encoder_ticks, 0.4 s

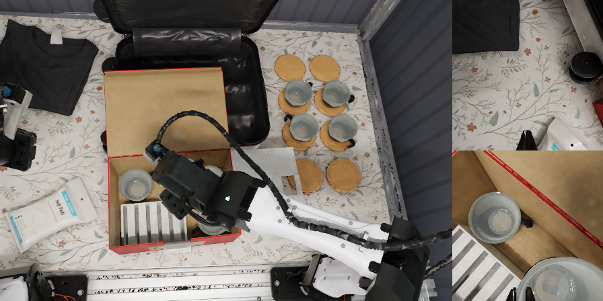R joints 62 88 67 -38 9 14, 205 22 150, 38 38 -85, 71 -71 0, 8. L joints 7 66 56 -48 12 19, 292 306 182, 54 -15 -83, -26 -97 1, 0. Camera 1 7 886, 35 -13 -93, -4 -99 12
2755,3054,2808,1620,2146,2211,8,2127,2799,2682,1502,2189,2261,0

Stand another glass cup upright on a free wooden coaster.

2700,2962,2890,1453,2184,2252,0,2127,2799,2682,1502,2189,2261,0
